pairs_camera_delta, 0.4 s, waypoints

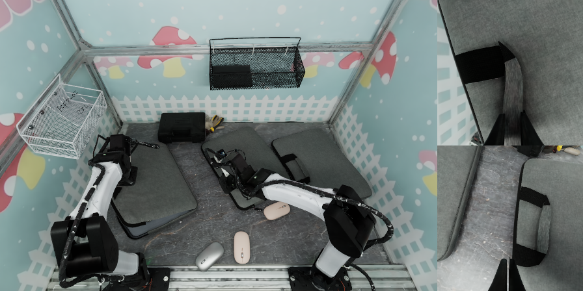R 22 124 879, -39 4 92, 82 -45 36, 0. L -368 128 846, -38 35 86, 93 17 34, 17. Camera 886, 0 -63 -78

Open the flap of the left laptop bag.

R: position x=+5 y=-7 z=-1 rotation rx=+1.4 ry=+0.3 rz=+2.3 | L: position x=+5 y=-14 z=-15 rotation rx=-3.2 ry=-4.7 rz=+2.9 grip=-17
